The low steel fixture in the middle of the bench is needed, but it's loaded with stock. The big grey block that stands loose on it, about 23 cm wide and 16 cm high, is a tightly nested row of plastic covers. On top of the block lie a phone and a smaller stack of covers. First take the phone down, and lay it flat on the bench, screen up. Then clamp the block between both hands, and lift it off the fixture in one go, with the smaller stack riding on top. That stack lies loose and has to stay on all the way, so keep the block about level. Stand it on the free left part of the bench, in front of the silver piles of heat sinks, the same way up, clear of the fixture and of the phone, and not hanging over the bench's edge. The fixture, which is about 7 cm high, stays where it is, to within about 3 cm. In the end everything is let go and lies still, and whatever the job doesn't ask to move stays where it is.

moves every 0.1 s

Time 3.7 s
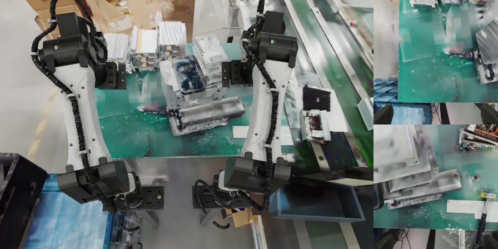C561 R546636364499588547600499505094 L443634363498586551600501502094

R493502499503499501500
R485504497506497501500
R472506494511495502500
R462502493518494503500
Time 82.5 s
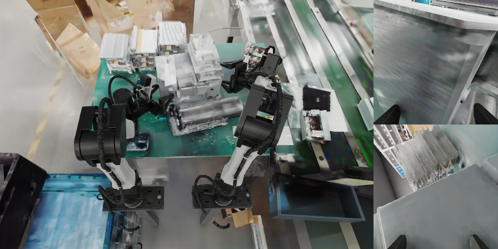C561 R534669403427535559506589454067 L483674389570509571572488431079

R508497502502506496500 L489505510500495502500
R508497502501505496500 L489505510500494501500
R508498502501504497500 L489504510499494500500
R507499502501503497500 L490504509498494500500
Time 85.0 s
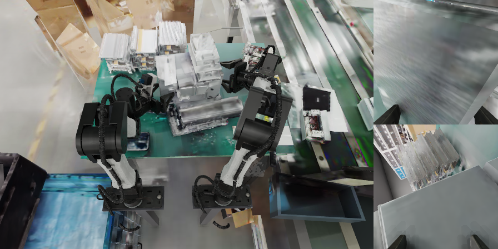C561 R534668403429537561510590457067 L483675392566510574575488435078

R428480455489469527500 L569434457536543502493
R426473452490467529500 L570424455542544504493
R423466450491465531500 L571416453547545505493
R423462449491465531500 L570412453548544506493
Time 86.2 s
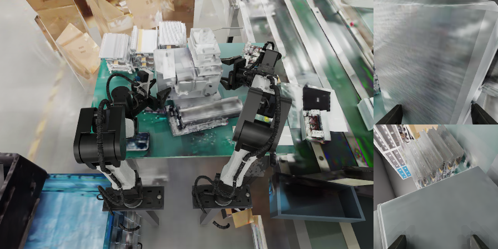C561 R532664403428536560506589454067 L480668392564503576576492436073

R408447439497458528500 L556414442544543509500
R407449438497458527500 L555418441543543510500
R407451436497458527500 L555421439542542511500
R406452435497457526500 L554424439542541511500
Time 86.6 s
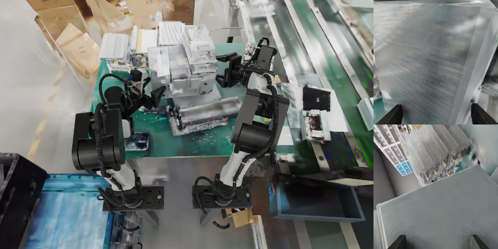C561 R526661403425535557506589454067 L475665391563501578578493437073

R407453435498457525500 L554428439541541512500
R407454434498457525500 L555432441540541513500
R408454434498457524500 L555433442539541514500
R409455433498457524500 L556435442539541515500
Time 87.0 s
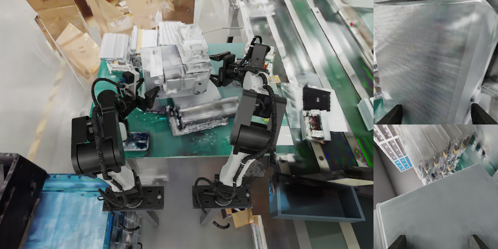C561 R520660402423535553507588453067 L470663389560498580580493440073

R409456432499457523500 L556438443538540516500
R409456432499457523500 L556441445537540517500
R410457431499457522500 L556443446536540518500
R410458430499457522500 L556445447535540519500
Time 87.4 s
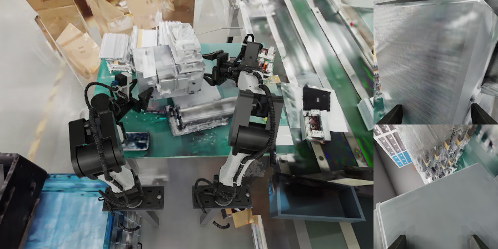C561 R514659402420534550509588454067 L464663387557496582582493443073

R411460429498456522500 L557448448534540520500
R412460428498456521500 L557449449533540520500
R413461427497456521500 L558451450531540521500
R413461427497456521500 L558452452531539521500
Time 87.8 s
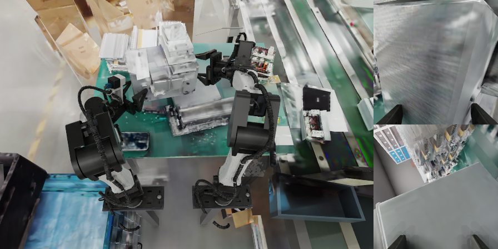C561 R508659402418534547511588455067 L459663385554496584583493445073

R413461427498456521500 L557453454530539522500
R412461427498456520500 L557454456529539522500
R413461426498455520500 L557456457528539522500
R413462426498455520500 L557457458527539523500
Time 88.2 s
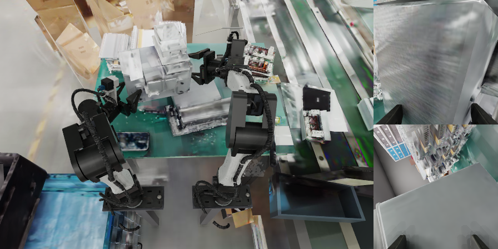C561 R502658402417535545513588455067 L453662383552495585585493448073

R413462425498454520500 L557458460526538523500
R412463425497454520500 L557459461525538523500
R413464425497454519500 L557460463524538523500
R413466424496453519500 L557462465523538524500
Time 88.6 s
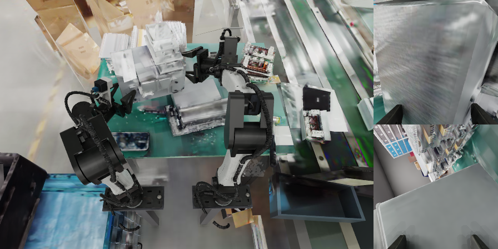C561 R497657402417535543515589457067 L448662382549495587587493451073

R413467424496453519500 L557463467522538524500
R413468423495453519500 L556463469521538524500
R413468422495453519500 L556463470521539524500
R412467422495452519500 L556461472521539523500
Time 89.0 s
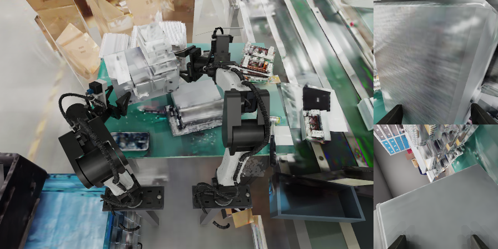C561 R491657402416536540518589458067 L443663380545498589589493455073

R412466421495452519500 L555460474521539524500
R413467420495452519500 L555460476521539524500
R413468419495453519500 L556461476520539524500
R413471419495453519500 L556463478521539524500
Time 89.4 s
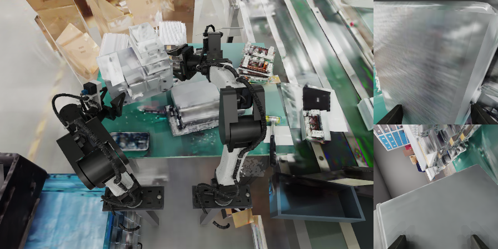C561 R484658404415536538521590460067 L438664379541500591591493459073

R413473418495452519500 L555464479521539523500
R413476417495452519500 L555466481521540523500
R414478417495452519500 L555469483520540523500
R415484416495453518500 L556475484520541523500
